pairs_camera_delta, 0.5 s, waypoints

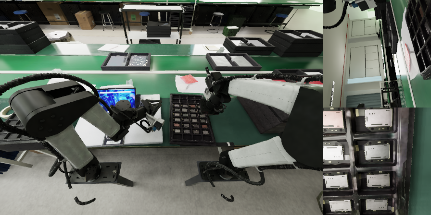R 241 32 606, 1 47 88, 100 6 -4, 33. L -11 -20 555, 82 -43 38, -9 56 83, 22. Camera 558, 1 -62 -79

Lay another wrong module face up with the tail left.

R: position x=-7 y=+9 z=+0 rotation rx=-2.9 ry=-2.1 rz=+1.1 grip=-1 | L: position x=+0 y=+0 z=+0 rotation rx=-0.1 ry=+0.0 rz=+0.0 grip=+1
